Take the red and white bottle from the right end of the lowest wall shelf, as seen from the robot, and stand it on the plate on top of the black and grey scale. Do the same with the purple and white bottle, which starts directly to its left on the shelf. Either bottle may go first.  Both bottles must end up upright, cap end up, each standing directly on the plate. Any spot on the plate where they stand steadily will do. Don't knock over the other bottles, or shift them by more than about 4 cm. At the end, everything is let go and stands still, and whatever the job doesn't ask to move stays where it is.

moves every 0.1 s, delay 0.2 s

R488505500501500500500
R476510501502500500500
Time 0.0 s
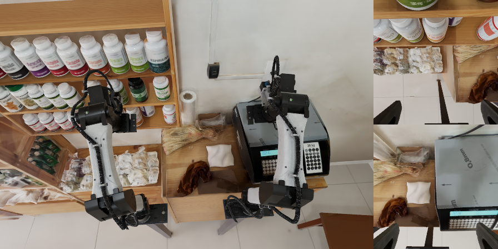C557 R566662365497589546600500508094 L430665356499590545600498507094

R465513501506502500500
R463509501513505499500
R467504503517507499500
R469501507521510500500
R470501511523511500500
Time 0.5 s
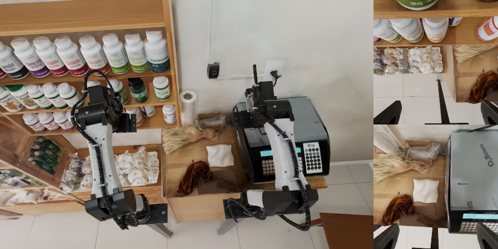C557 R551671362495588547599499513094 L430665356499590545600498507094

R470502512523512501500
R470500513524512501500
R470497514526513502500
R471496514526513503500
R471496513526514504500
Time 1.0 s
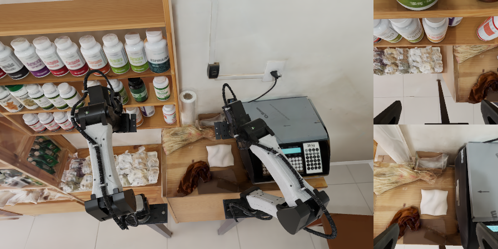C557 R535678362498578562599494511094 L430665356499590545600498507094

R470494513527514504500
R469495513526513504500
R468499513525513504500
R468501513525513504500
R468500511524512504500
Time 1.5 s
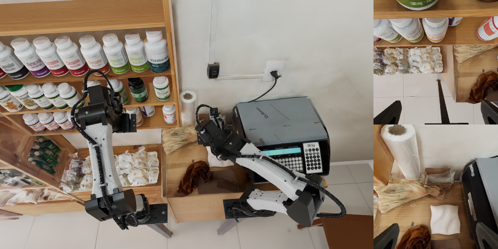C557 R519683363502561579600492504094 L430665356499590545600498507094

R467498510525511504479
R466498509525511505479
R467498508524510505489
R467499508524510505500
R467499507524510504500
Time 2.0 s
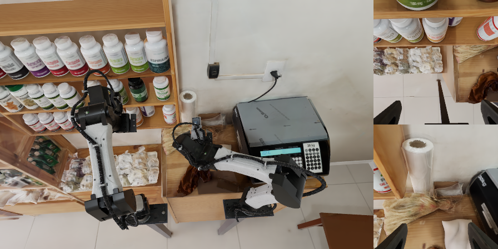C557 R503689364506542591600491497074 L430665356499590545600498507094

R467499506524510504500
R466499505523509503500
R465497505522508503500
R464496505521508503500
R462495506517507504500
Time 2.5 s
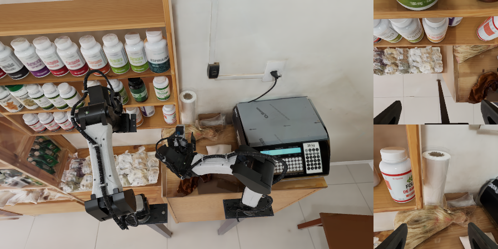C557 R487696366511520597599493490074 L430665356499590545600498507094

R461493508513507505500
R458490509511506506500
R472487505508505506500
R477494506505504503500
R480496507502503502500
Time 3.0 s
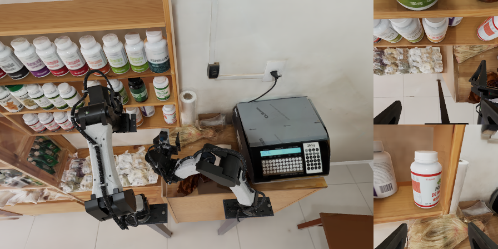C557 R471699370514505599599497486074 L430665356499590545600498507094

R475499510502502501500
R479503510
R484507508500502497500
R487506508
R489502509
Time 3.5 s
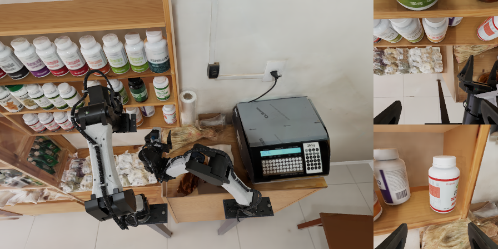C557 R464699372515503599599499485074 L430665356499590545600498507094

R492503510
R494504510499502497500
R494506511499501496500
R494506511499501496500
R494507510499501496500
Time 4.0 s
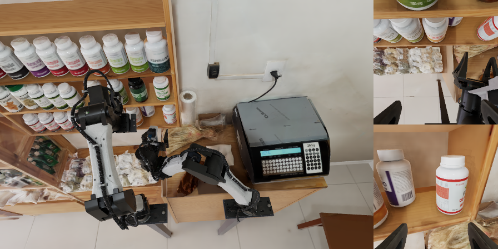C557 R461698375516503599599502484074 L430665356499590545600498507094

R495506508499500496500
R496505505499500496500
R497504504499500496500
R497505504499500496500
R497504504499500497500
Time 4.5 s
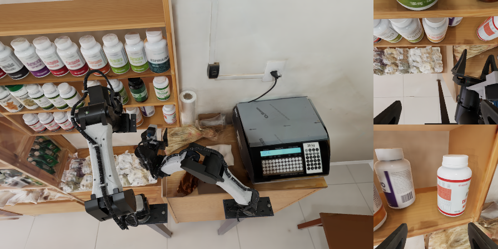C557 R460699376517503599599501483074 L430665356499590545600498507094

R497504504499500497500
R498503503
R499502501
R499502500
hold
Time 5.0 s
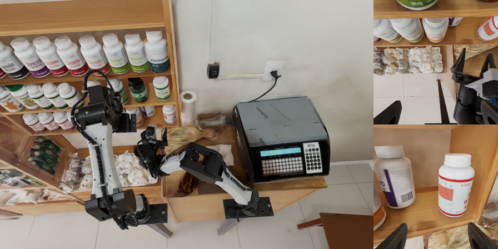C557 R460700377517503598598499483074 L430665356499590545600498507094

hold
hold
hold
hold
R508500510500505501500
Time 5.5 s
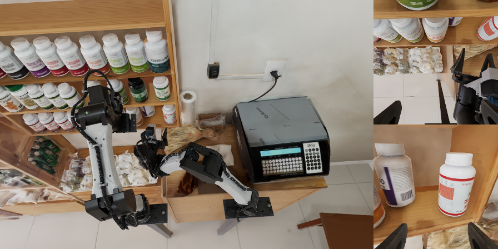C557 R459700377517503598599498483074 L430665356499590545600498507094

R515502520500509502500
R523503531500517502500
R529504535500522503500
R523504523500518502500
R521504515500513501500
R519506511500510499500
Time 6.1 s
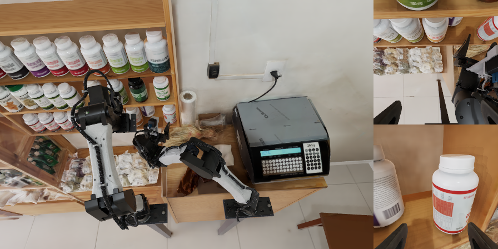C557 R464700388530504595595500470074 L430665356499590545600498507094

R515505509500507499500
R512503508501505500500
R512501507502505501500
R509500506502504501500
R505500506502503501500
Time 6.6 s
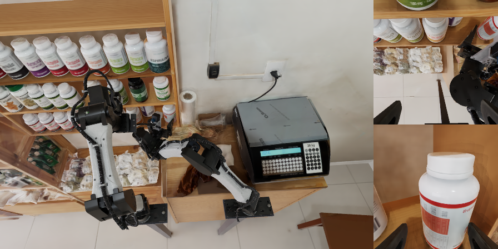C557 R468701393537505593593499463074 L430665356499590545600498507094

R503499506502502502500
R500497507502502502500
R498495507502502503500
R499495508502501503500
R501497508502501503500
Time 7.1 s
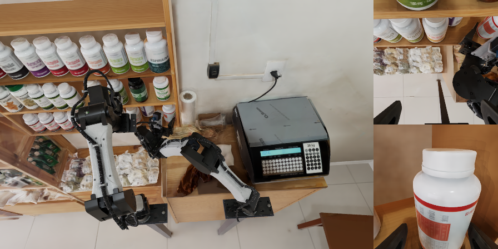C557 R469702396539505592592497461074 L430665356499590545600498507094

R503499508
R504499509
R504497509502501503500
R504496509502501503500
R502496506502500503500
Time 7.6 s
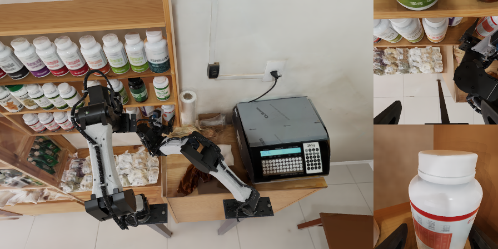C557 R469702399539505592592497461074 L430665356499590545600498507094

R501497503502500503500
R500497501502500503500
R500498500502500503500
R500498500502501503500
R500498500502501503500
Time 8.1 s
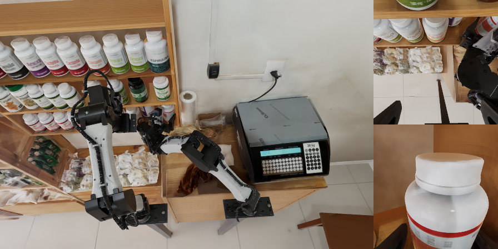C557 R470702400539505592592497461074 L430665356499590545600498507094

R500498500502501503500
hold
hold
hold
hold
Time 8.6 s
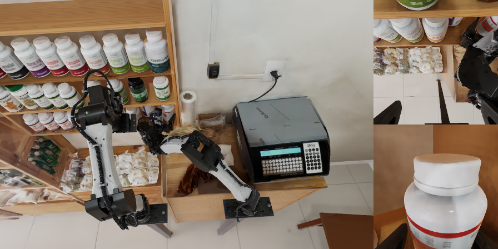C557 R470701401539504592592500461074 L430665356499590545600498507094

hold
hold
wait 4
R501500499500500500479
R501501500500500500479
R500501500500499500489
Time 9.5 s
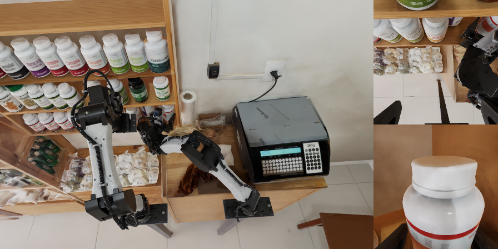C557 R470701401540504592592500460069 L430665356499590545600498507094

R500501500500499500492
R500501500500500499492
R501501500499500499492
R499498496499499498460
R498495492
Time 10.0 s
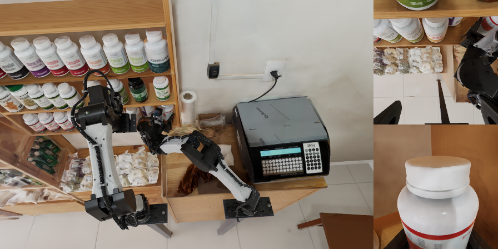C557 R470701401540504592592502460061 L430665356499590545600498507094

R493495482
R490495473
R485494461499494498490
R480494453499488498490
R482495455499486498490
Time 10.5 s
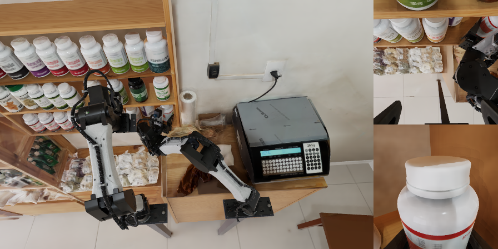C557 R468701397540504592592502460061 L430665356499590545600498507094

R487493455499484499490
R494490456499483499490
R497489461499484498490
R509485471499487498490
R523481482500491499490
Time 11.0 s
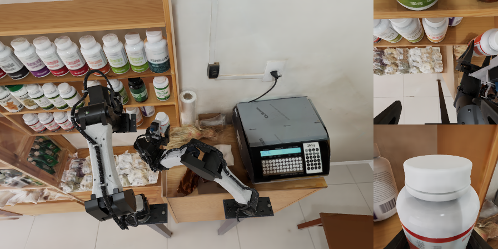C557 R465701381526504596596501474061 L430665356499590545600498507094

R536474488500493502490
R527468493502495506490
R528465497503496508490
R532470500502497507490
R542475499501498504490
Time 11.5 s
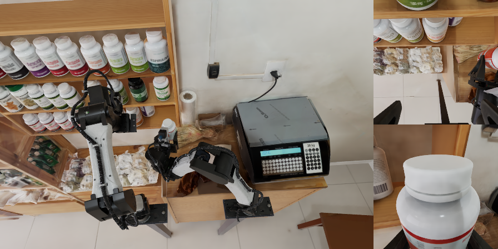C557 R475700373517505598598497483061 L430665356499590545600498507094

R532476500502498504490
R531475501502498505490
R533477501502498505490
R541478501502499504490
R532478501502499504490
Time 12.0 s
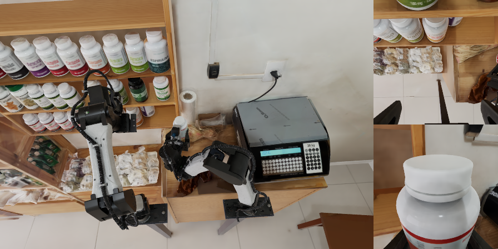C557 R490697373518506598598496482061 L430665356499590545600498507094

R531479501502500504490
R533481501502501504490
R542482502502503503490
R534483502502502503490
R533483502502503503490
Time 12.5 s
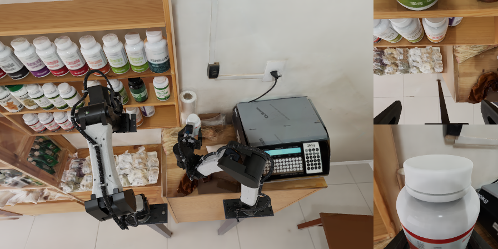C557 R506694375524506597597497476061 L430665356499590545600498507094

R535484502501504503490
R542485502501506502490
R534487501501504501490
R533491500500504500490
R535493501499504500490
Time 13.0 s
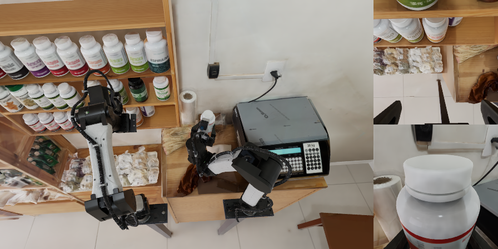C557 R519690376533505594594500467061 L430665356499590545600498507094

R543491502499505500490
R534491501500503500490
R532493501499501500490
R533496502
R540495503499499499490
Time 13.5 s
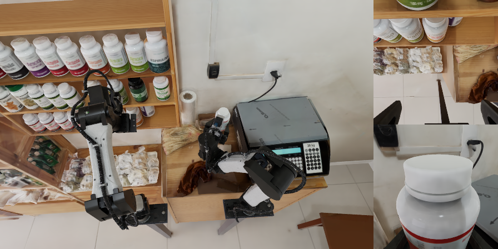C557 R536688378543505590590501457061 L430665356499590545600498507094

R530494502
R527495503499496499490
R528495505499494499490
R537495505499495499490
R526495503499494499490
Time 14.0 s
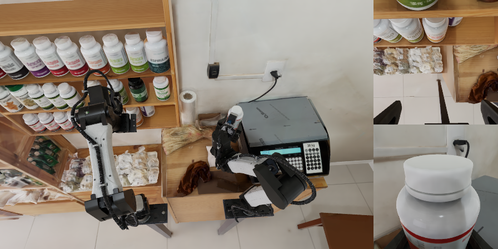C557 R552688380547506588588501452061 L430665356499590545600498507094

R523496504499492499490
R525497505498492498490
R533497506499493498490
R522496504500493499490
R519496505500491499490
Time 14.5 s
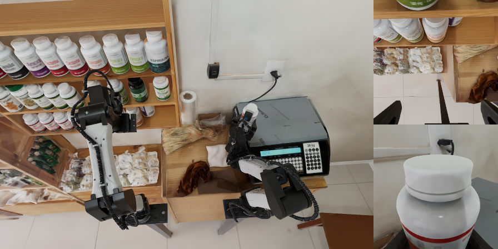C557 R569688382550508586586500449061 L430665356499590545600498507094

R522495506501491499490
R531494507501493499490
R521493505502493499490
R517493509502491499490
R520493512502491499490
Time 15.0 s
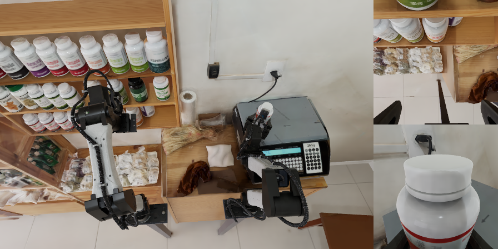C557 R583689384551510585586499449061 L430665356499590545600498507094

R530491513503492499490
R521483513506493498490
R518478517509491497490
R521476519510491496490
R528476520510492496490
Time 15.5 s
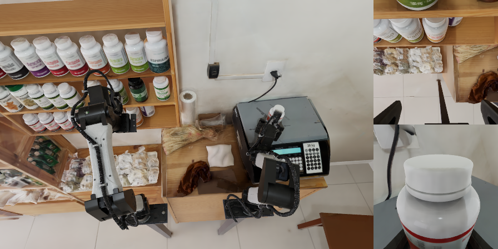C557 R597696385550518585586498450061 L430665356499590545600498507094

R521473516511493495490
R512474516512492495490
R507478515511492494490
R509482514510494494490
R507484512509495495490
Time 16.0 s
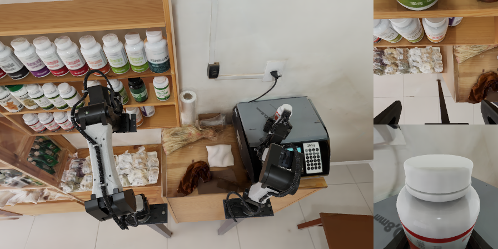C557 R608699389548517586587501451061 L430665356499590545600498507094

R503488509507495495490
R499491506506496496490
R498494505505496497490
R497494504503496497490
R497497503503496498490
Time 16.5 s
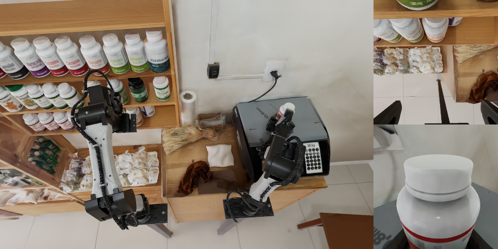C557 R611699391547511588588501453061 L430665356499590545600498507094

R496500502502496498490
R496503502502497498490
R496503501501497499490
R495503500500497499490
R495503500499497500490
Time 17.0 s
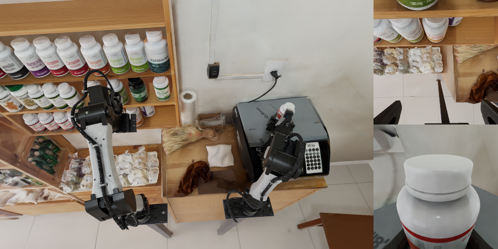C557 R611699392547508588588501453061 L430665356499590545600498507094

R495503499499497500490
R495503499499497500490
R495503499499497500490
R495503499499497500490
R495503499
R496503499
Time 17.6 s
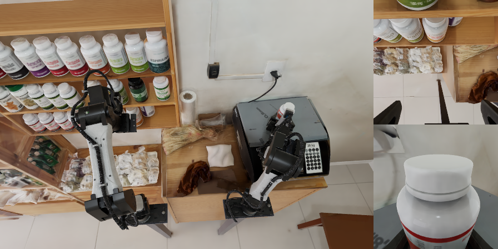C557 R611699392546507589589500454061 L430665356499590545600498507094

R497503500
R498503500
R499503500
R499503500
R499503500
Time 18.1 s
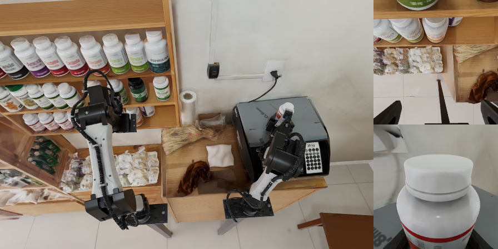C557 R611699392544507589590500455061 L430665356499590545600498507094

R499503500
R499503500
R499503500
R499503500
R500503499
R500503499
R500503499
R500503499
R500502499
R500502499
R500502500
R500502500
R500501500499500501534
R500499500499500501534
R494496487499500500527
R490482477503501499500
R482478469504501499500
R477472471505502498500
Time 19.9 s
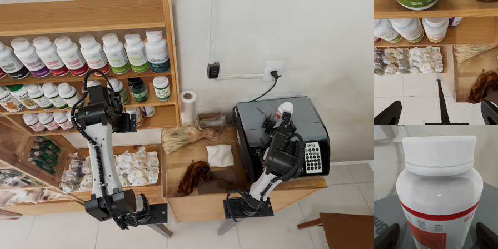C557 R608703388543513589590499457093 L430665356499590545600498507094

R476465474507502497500
R485464486509502496500
R485464490509503496500
R480468492508503497500
R469466489509502497500
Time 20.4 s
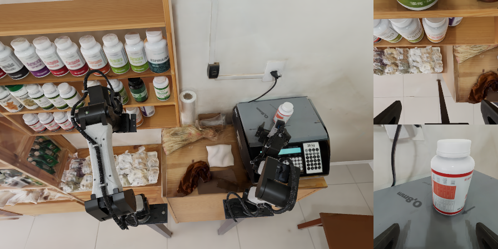C557 R597701378540516590592499460093 L430665356499590545600498507094

R480465491510503497500
R482468492509503498500
R478472493508501498500
R468471493509498498500
R479470495509500499500
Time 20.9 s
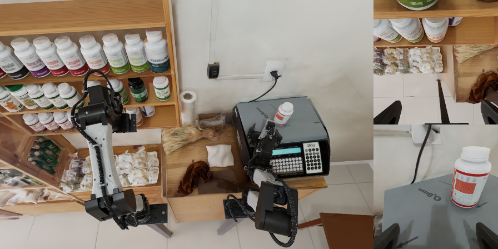C557 R582698374533516593594498467093 L430665356499590545600498507094

R481471496509500499500
R477472496509498500500
R466470496510494500500
R477470497511497501500
R478472497511497501500
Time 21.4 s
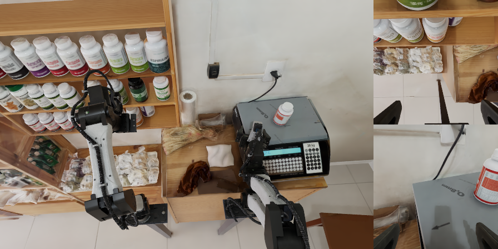C557 R568696373522516596598497478093 L430665356499590545600498507094

R475473498510495502500
R465471497511492503500
R476468499512495503500
R476469500512495504500
R473469500512494504500
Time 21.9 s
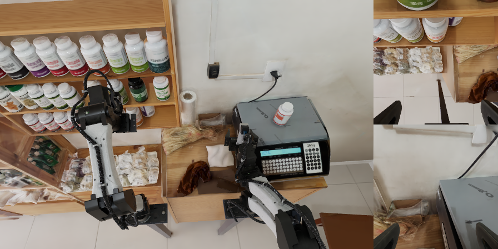C557 R551697371504517598600495497093 L430665356499590545600498507094

R463470500512491505500
R473467502513494506500
R474464504514495507482
R470461505515494508482
R460459504516491510491
